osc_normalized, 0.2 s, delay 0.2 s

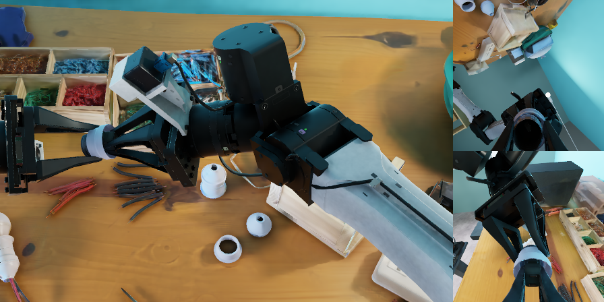R 375 124 277, 5 94 -33, 99 -8 -8, 16. L 377 157 270, 26 -92 -28, 87 10 47, 32. Camera 30 18 792, 55 -3 -84, 1 -100 4

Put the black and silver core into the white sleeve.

[0.000, -0.015, 0.007, 0.000, 0.000, 0.000, 0.39, 0.000, 0.000, 0.000, -0.002, -0.004, -0.001, 0.55]
